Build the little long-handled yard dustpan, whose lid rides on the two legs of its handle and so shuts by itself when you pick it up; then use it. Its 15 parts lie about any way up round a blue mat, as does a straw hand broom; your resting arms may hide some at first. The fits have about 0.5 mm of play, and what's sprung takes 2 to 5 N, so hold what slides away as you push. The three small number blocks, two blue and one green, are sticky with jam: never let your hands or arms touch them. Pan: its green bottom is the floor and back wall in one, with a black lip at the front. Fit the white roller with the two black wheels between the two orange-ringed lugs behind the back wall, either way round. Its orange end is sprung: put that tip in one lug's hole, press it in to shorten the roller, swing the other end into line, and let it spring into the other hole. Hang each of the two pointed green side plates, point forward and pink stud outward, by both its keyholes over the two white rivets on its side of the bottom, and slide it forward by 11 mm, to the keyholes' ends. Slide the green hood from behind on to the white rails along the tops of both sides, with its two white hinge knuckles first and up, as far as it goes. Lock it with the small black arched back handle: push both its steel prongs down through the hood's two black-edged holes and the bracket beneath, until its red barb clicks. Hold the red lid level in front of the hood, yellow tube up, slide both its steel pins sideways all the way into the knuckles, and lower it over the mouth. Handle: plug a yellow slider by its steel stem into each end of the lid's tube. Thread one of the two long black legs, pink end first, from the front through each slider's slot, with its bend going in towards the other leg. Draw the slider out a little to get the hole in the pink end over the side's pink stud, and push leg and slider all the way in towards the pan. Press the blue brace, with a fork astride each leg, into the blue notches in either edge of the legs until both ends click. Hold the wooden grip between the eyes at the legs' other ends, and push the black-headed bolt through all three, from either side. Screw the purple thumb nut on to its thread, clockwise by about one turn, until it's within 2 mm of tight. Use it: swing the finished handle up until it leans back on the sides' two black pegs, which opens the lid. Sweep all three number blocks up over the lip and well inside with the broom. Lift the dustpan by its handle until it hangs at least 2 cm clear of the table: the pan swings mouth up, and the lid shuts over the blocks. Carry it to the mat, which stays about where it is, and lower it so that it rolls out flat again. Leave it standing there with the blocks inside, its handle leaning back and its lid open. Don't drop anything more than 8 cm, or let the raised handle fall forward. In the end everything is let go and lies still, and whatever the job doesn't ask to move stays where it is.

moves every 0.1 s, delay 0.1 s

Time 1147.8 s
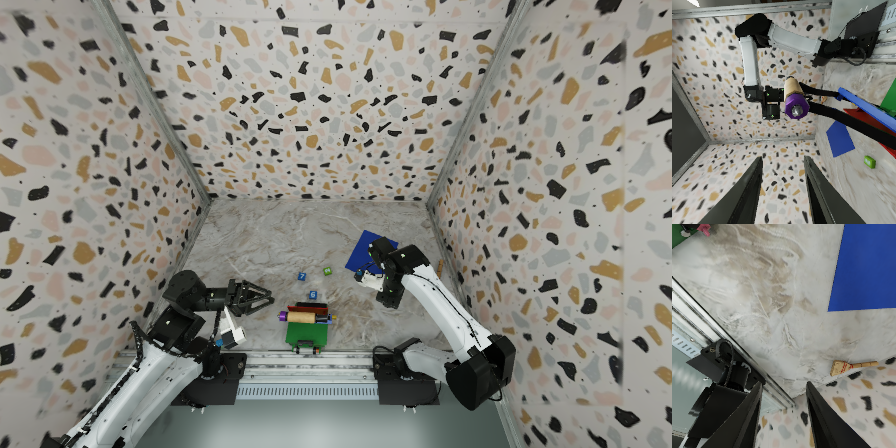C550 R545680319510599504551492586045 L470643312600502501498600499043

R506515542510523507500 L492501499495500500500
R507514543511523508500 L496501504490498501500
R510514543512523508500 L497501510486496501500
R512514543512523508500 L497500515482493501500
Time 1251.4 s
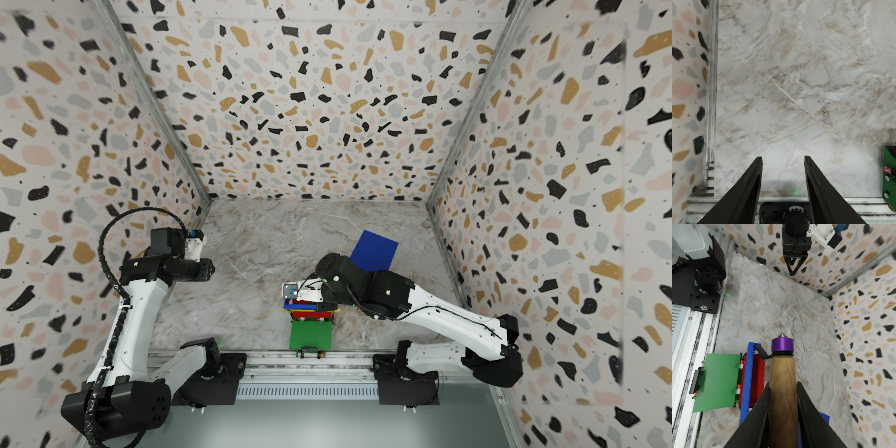C550 R483648313433565536502454589025 L400676344502585552600495503043

R496467506502501504490
R496465507503502504490
R497464507504502504490
R498466508504503504490
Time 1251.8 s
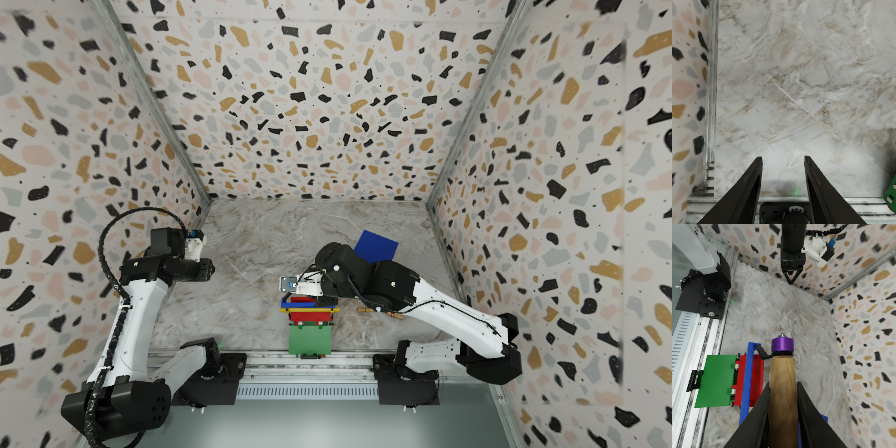C550 R483641312432566533501456590025 L400676344502585552600495503043

R498469509504503504490
R497472509504503504490
R497475510505503504490
R497475512506504504490
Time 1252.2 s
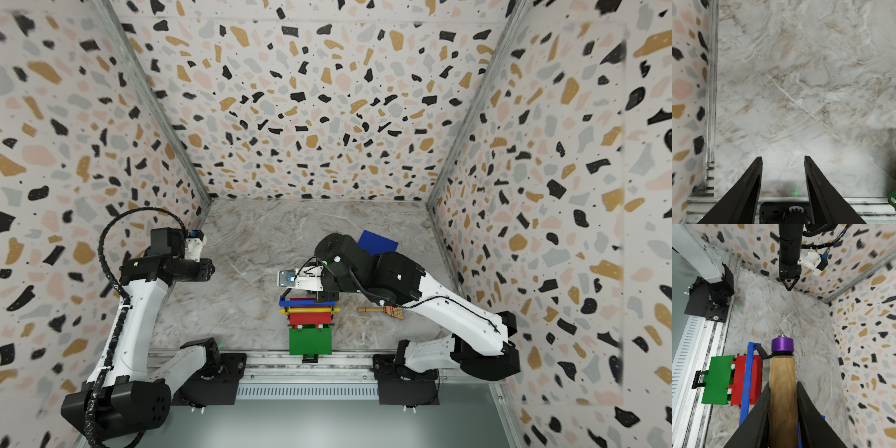C550 R483634311432567531499458591025 L400676344502585552600495503043

R497474513506505505490
R497473514507505505490
R497468514507505506490
R497466515507505506490
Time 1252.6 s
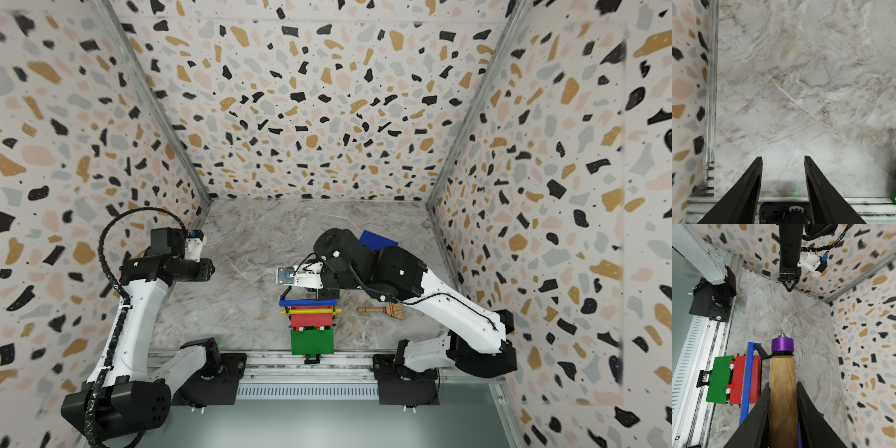C550 R483631311433568530498458591025 L400676344502585552600495503043

R496463514506505506490
R496463514506505505490
R496461512505505506490
R495457509505504509490
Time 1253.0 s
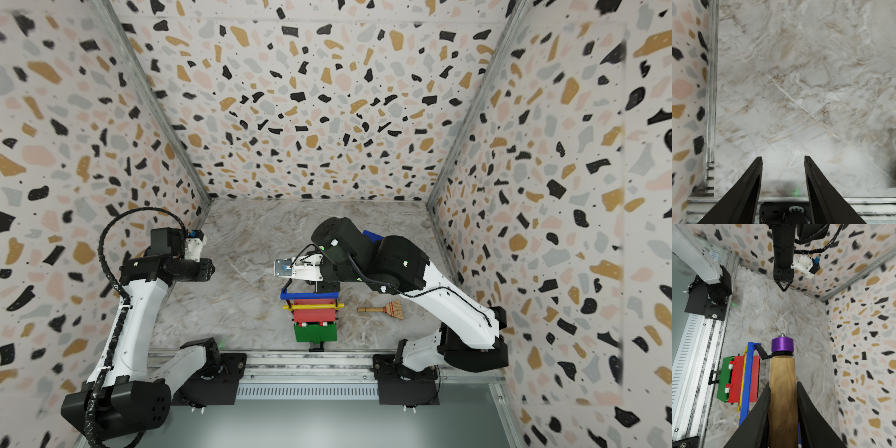C550 R484625313436570532498456590025 L400676344502585552600495503043

R495462509505504510490
R494470509505503511490
R493478509505503510490
R493481509504503509490
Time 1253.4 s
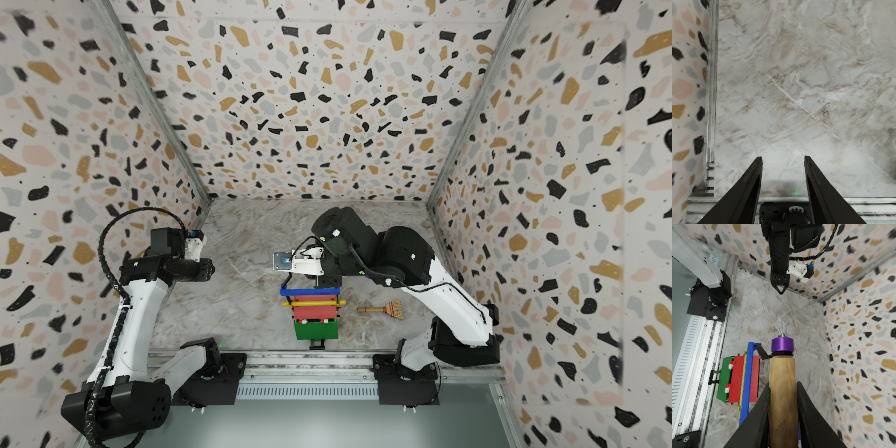C550 R484620313436569533498456590025 L400676344502585552600495503043

R492480509505503510490
R491479510505503510490
R490478510505503511490
R489477510505503511490
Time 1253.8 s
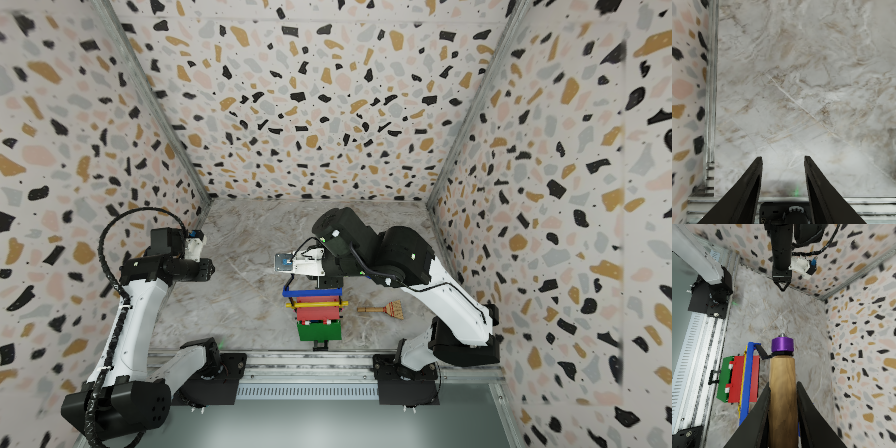C550 R485621313437571532497457590025 L400676344502585552600495503043

R489477510505503511490
R489477510505503512490
R489476510505503512490
R489476510505503512490
R489476510505503512490
R500500500500500500490
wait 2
R497496502
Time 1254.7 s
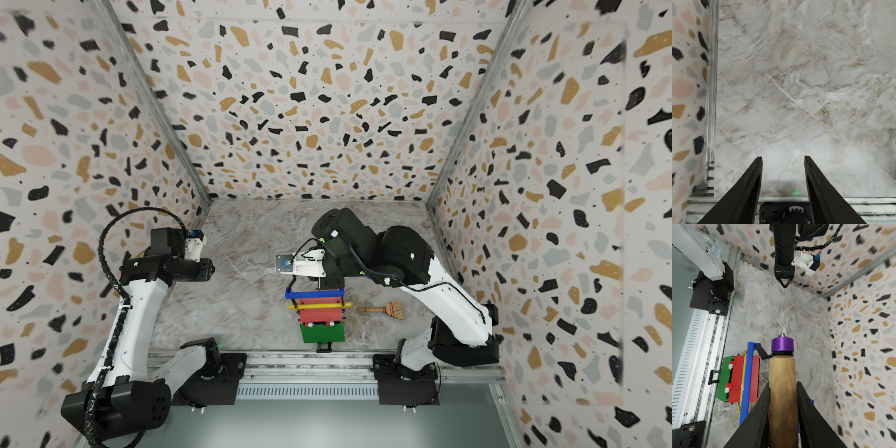C550 R487622312440573531496458591025 L400676344502585552600495503043

R493492504502501505490
R493492504502501505490
R496496502501500503490
R498497501501500502490
R497497501
R497497502
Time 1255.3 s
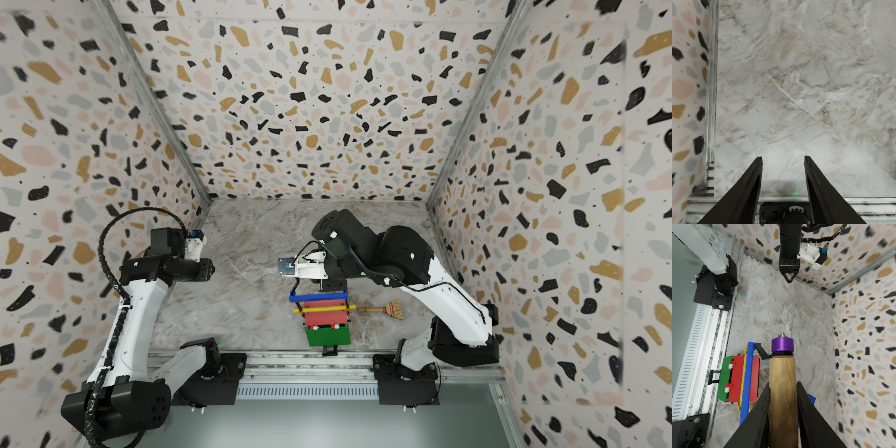C550 R488624311441575530494459591025 L400676344502585552600495503043

R497497502
R496496502
R496496502501501503490
R496496502501501503490
R496496503501501503490
R496495502501501503490
R496495502501501503490
R496495502501501503490
R496495503501501503490
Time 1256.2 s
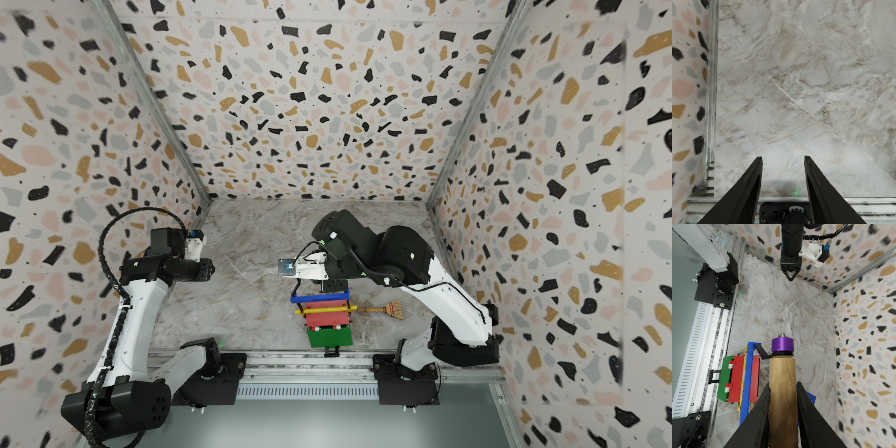C550 R488624311442576530494460591025 L400676344502585552600495503043

R495495503501501503490
R495495503501501503490
R495495503501501503490
R491486506503502508490
R486478509505502512490
R482470512507503516490
R479463515508504519490
R482467514508504517490
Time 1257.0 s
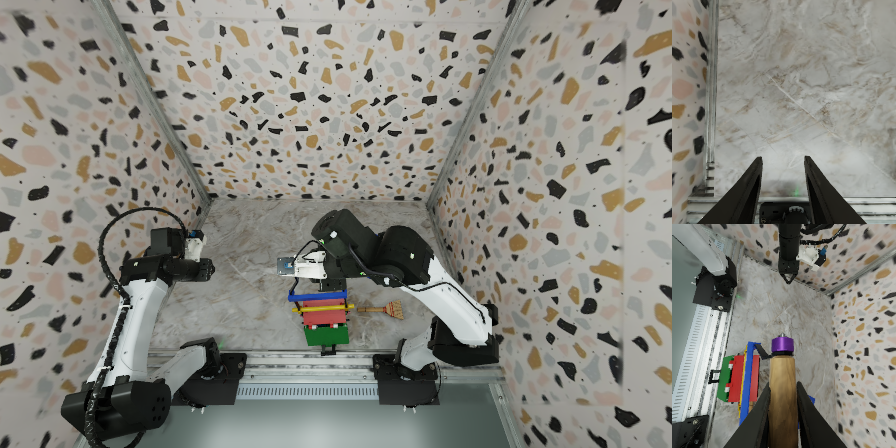C550 R487623312440574531495458591025 L400676344502585552600495503043

R486471511506504515490
R490477509505504512490
R493481508504503509490
R494482507504503509490
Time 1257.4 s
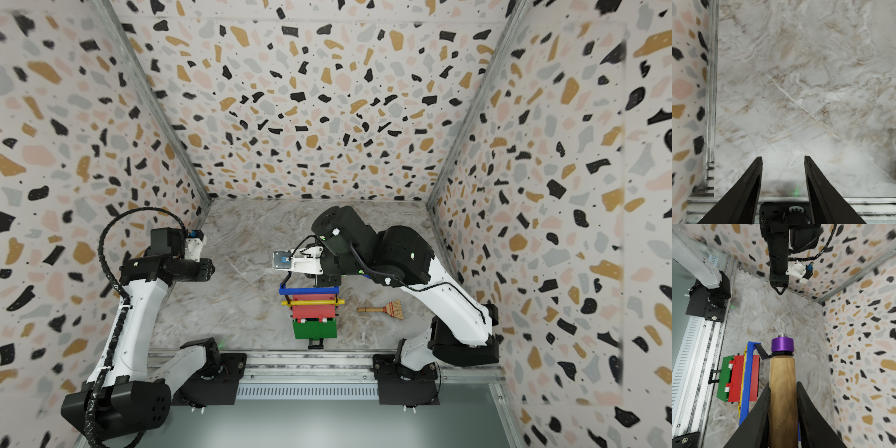C550 R484620313435569533499456590025 L400676344502585552600495503043

R494483507504503508490
R494483507504503508490
R494483507504503508490
R494483506504503508490
R494482506504503509490
R494483506503502508490
R494483506503502508490
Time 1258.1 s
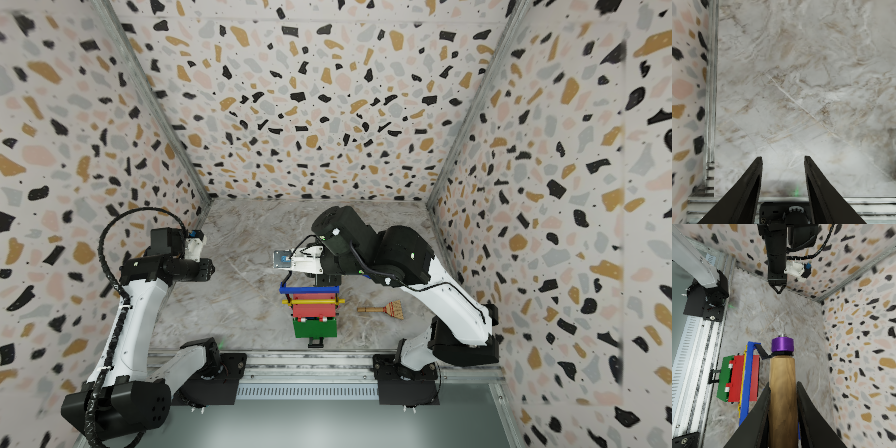C550 R484619314436569534500455589025 L400676344502585552600495503043

R493483505503501508490
R493483505503501508490
R493484505503501508490
R493484505503502508490
R493484505503502508490
R493484505503502508490
R493484504503501508490
R493484504503501508490
R493484505503501508490
R493485505503501508490
R493484505503501508490
R493485505503501508490
R493484505504501508490
R493485505504501508490
R493485505503501508490
R493485505503501508490
R494485505503501507490
R494485505503501507490
R494485505503501507490
R494485505503501507490
R494485504503501507490
R494485504503501507490
R494486504503501507490
R494486504503501507490
R494487504503501507490
R494487504503501507490
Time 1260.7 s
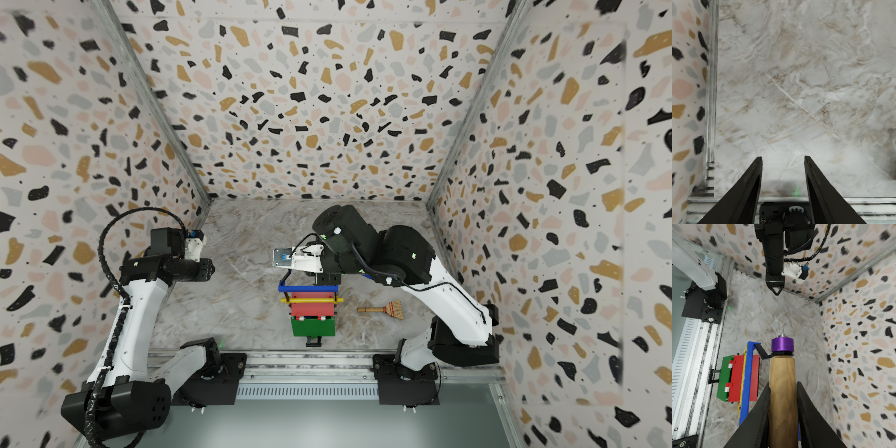C550 R484618314435567535501455589025 L400676344502585552600495503043

R494487504503501506490
R495488503503501506490
R495488503502501506490
R495488503502501506490
R495488503502501506490
R495488503503501506490
R495488503502501506490
R495489503502501506490
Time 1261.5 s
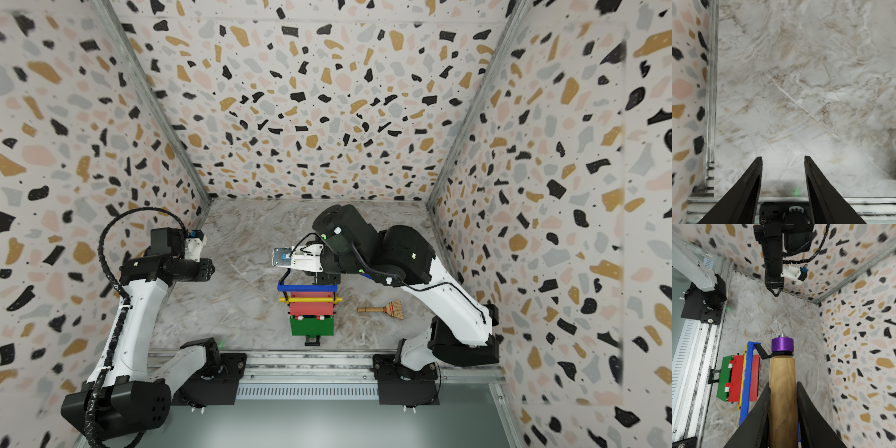C550 R483618314434567535501455589025 L400676344502585552600495503043

R496490502502501505490
R496490502502501505490
R497491502502501505490
R497491503502501505490
R497491502502501505490
R497491502502501505490
R497491502502501504490
R497492502502501504490
R497491502502501504490
R497491502502501504490
R497491502502501504490
R497491502502501504490
R502491507502502504490
R507492513502504504490
R514492519502505504490
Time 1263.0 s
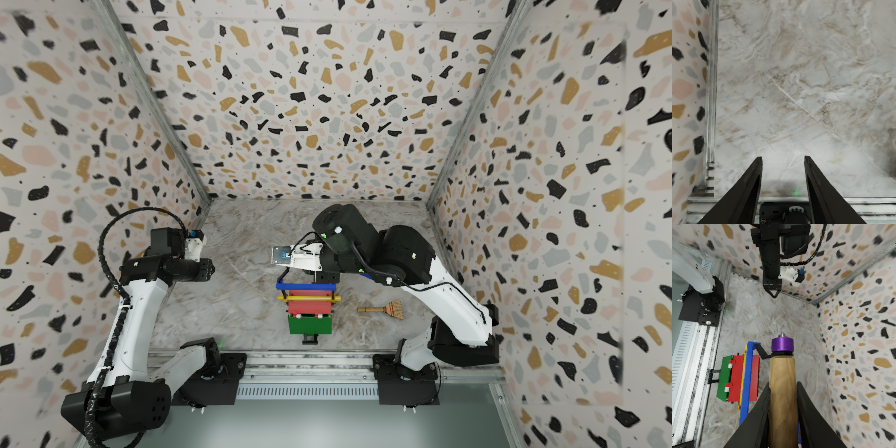C550 R483617315434566536503454589025 L400676344502585552600495503043

R520493522501506504490
R526494524501506503490
R529495523501506502490
R531496522501505502490
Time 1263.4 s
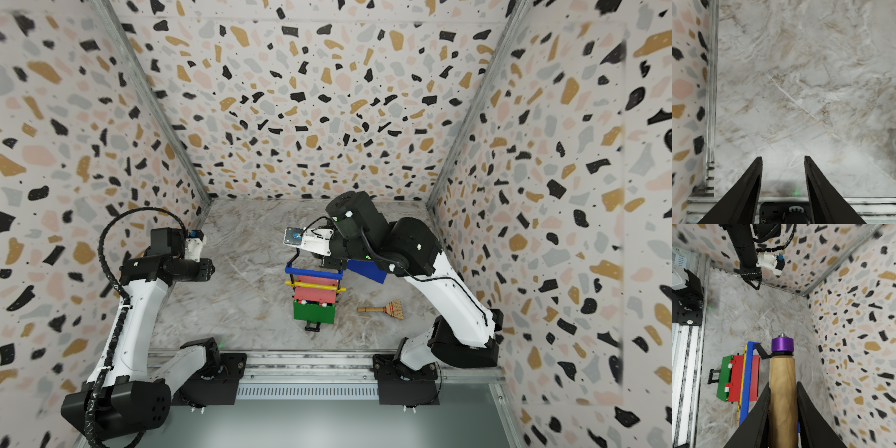C550 R489616326437564544514454587025 L400676344502585552600495503043

R531498522501505501490
R522500513
R521501513500501500490
R523502515499501501490
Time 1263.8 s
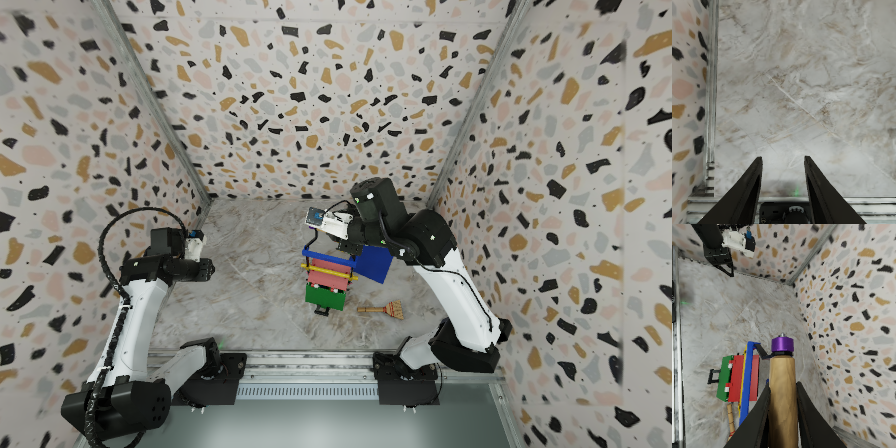C550 R498615336443563552525452584025 L400676344502585552600495503043

R519502511498500501490
R522502514499502501490
R523502516499502500490
R518502513499501501490
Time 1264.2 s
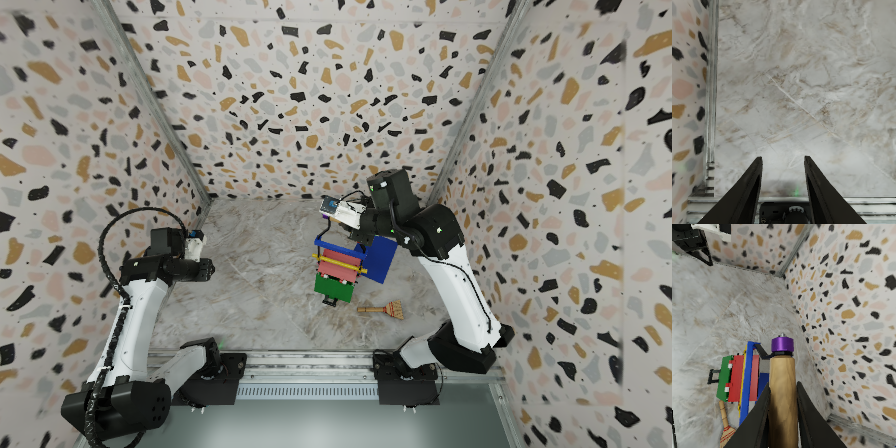C550 R506615344447563557532452582025 L400676344502585552600495503043

R520502516499502501490
R520502519499502500490
R514502516
R516502520498501501490
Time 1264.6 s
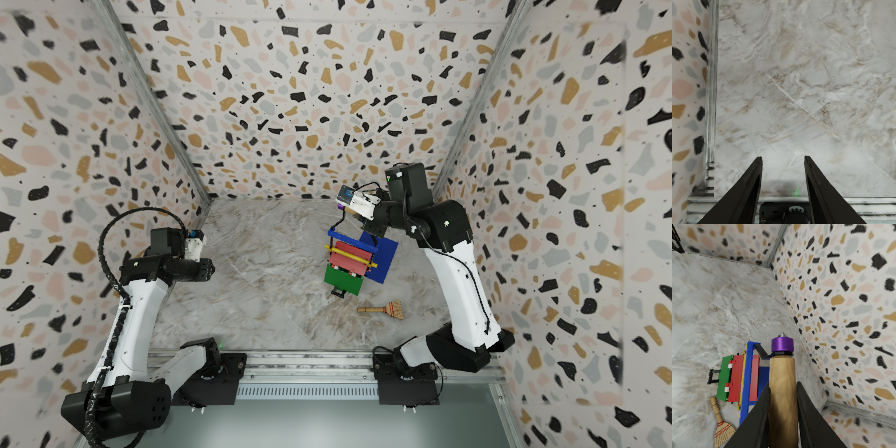C550 R515615351452562562540452578025 L400676344502585552600495503043

R517501521498501501490
R512501515
R512501514498500502490
R511502513498499502490
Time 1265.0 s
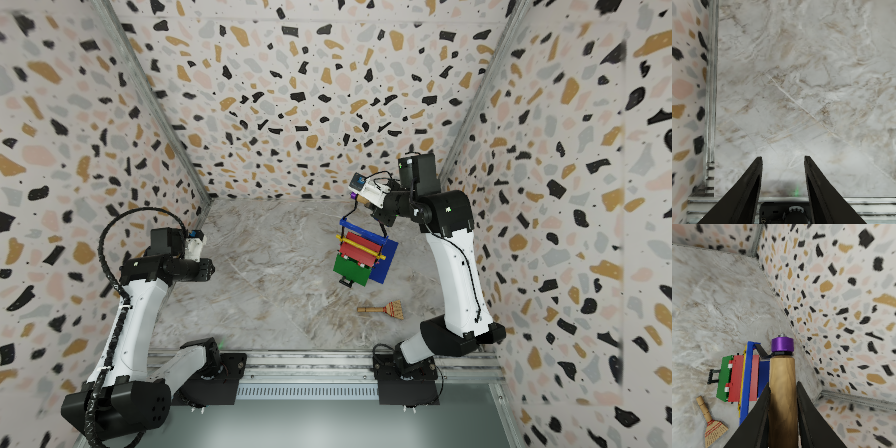C550 R522614360458563565546452575025 L400676344502585552600495503043

R508501510498499503490
R507500510498499502490
R505501507498498502490
R503500506498497502490
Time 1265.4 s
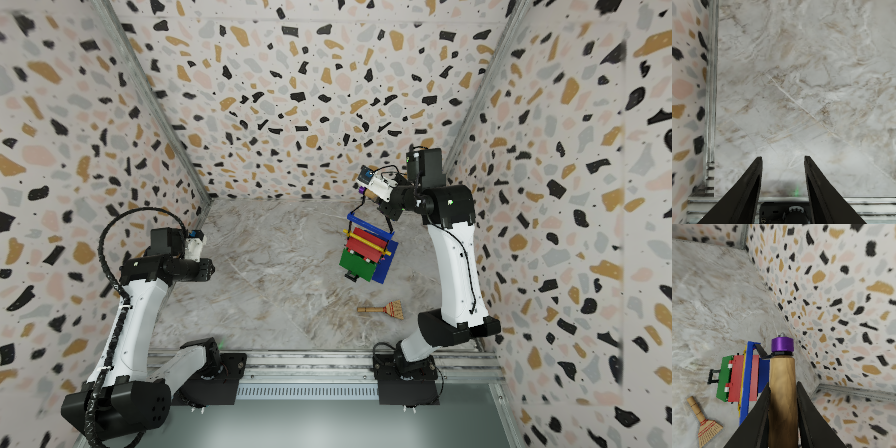C550 R529615366462563568550452572025 L400676344502585552600495503043

R502501504498497502490
R499502500498496502490
R498503499498496502490
R497503498498496502490
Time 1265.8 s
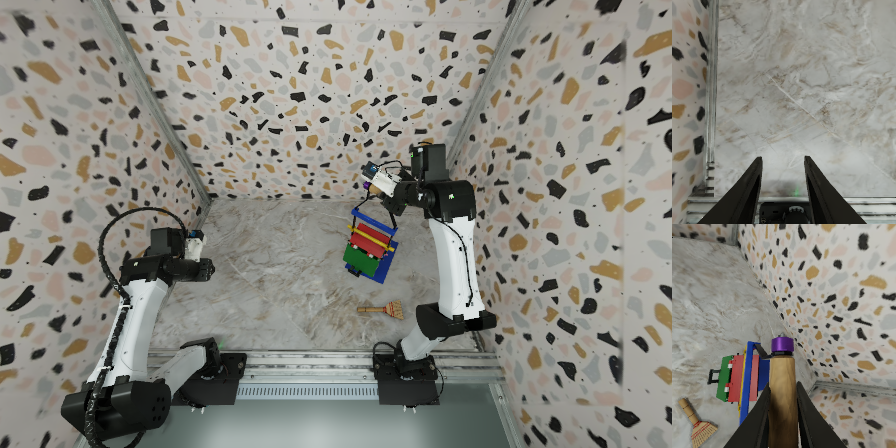C550 R531614370464563569552452570025 L400676344502585552600495503043

R498503500498496503490
R499503502498496503490
R499502502498496502490
R496501500498496502490
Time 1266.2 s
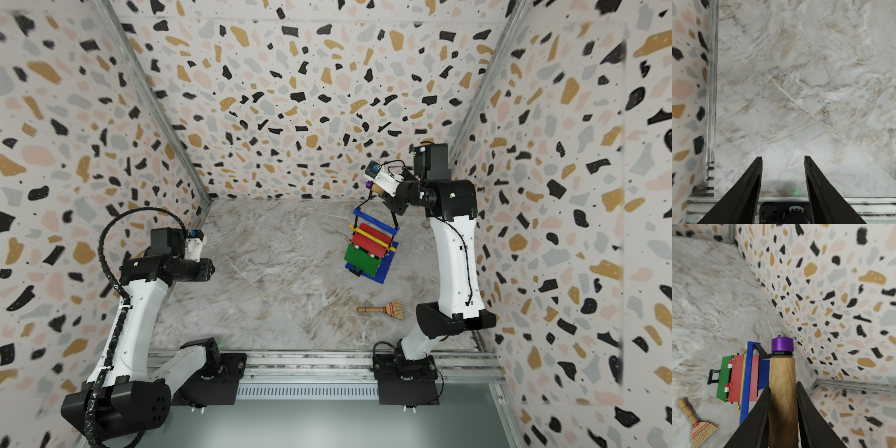C550 R533615371465563570554452570025 L400676344502585552600495503043

R494500497498495502490
R493501494498495502490
R493503493498495502490
R493504493497495502490
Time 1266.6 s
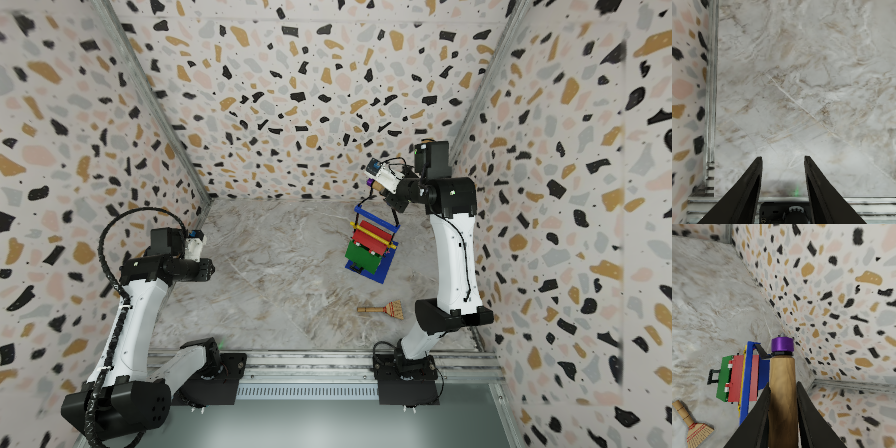C550 R534614372466562570554452569025 L400676344502585552600495503043

R493504493497495502490
R493504493497495502490
R493504493497495502490
R493504493497495502490
R494504494498495502490
R495503495498496502490
R497502497499498501490
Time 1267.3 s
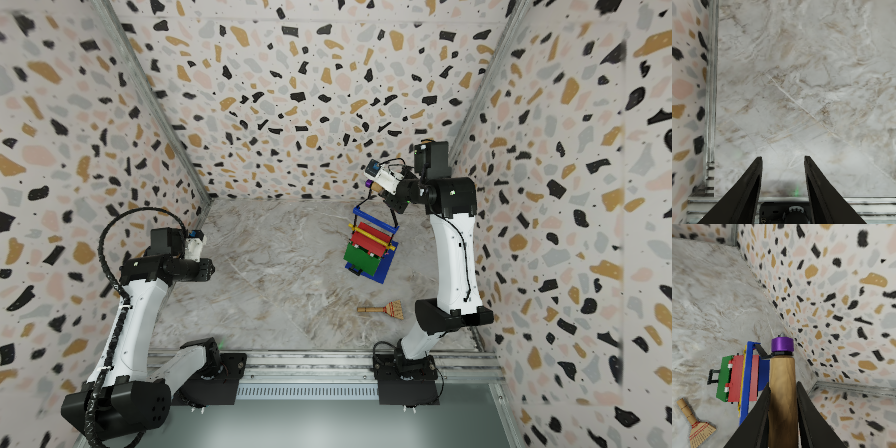C550 R533614371463563568552453571025 L400676344502585552600495503043

R499503498
R500503498
R500503498
R500502498
R500502498
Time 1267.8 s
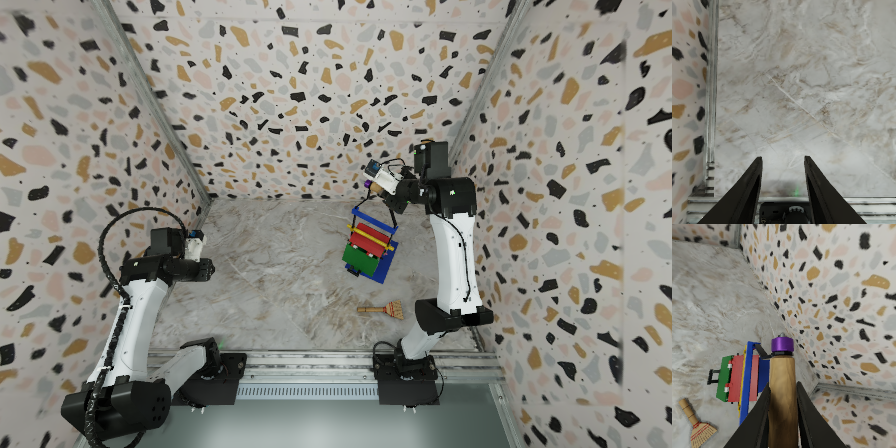C550 R532614371462563568552454572025 L400676344502585552600495503043

R500501498
R500500498
R500500498
R500500498
R500500498
R500500498
R500500498
R500499498
R500497497
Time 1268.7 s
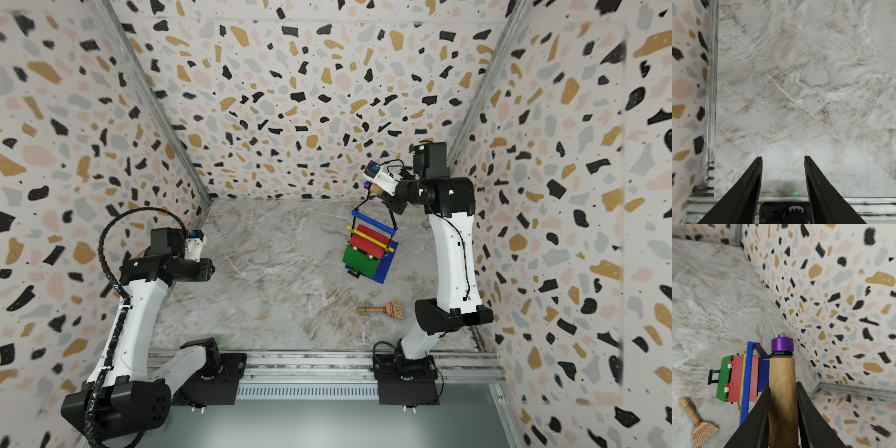C550 R532616371462564567552455573025 L400676344502585552600495503043

R500495497
R500496497
R501505499
R502515501
R504520505
